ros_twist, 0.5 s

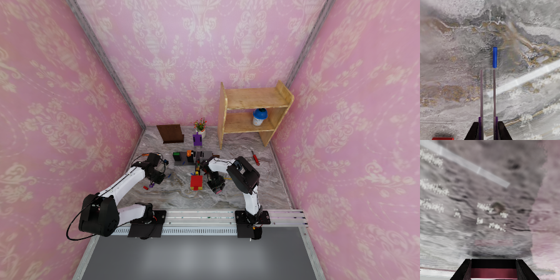R 153 -112 17, -36 -20 -91, 49 -87 -1, 43. L 210 271 67, 14 -4 -99, -44 -90 -3, 18. Camera -111 -54 898, 62 0 -79, 0 -100 0

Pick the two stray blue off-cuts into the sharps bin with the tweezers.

right_twist: {linear: {x: 0.000, y: 0.000, z: 0.000}, angular: {x: 0.00, y: 0.00, z: 0.00}}
right_gripper: {position: 0.038}
left_twist: {linear: {x: -0.001, y: 0.000, z: 0.001}, angular: {x: 0.00, y: 0.01, z: 0.00}}
left_gripper: {position: 0.017}
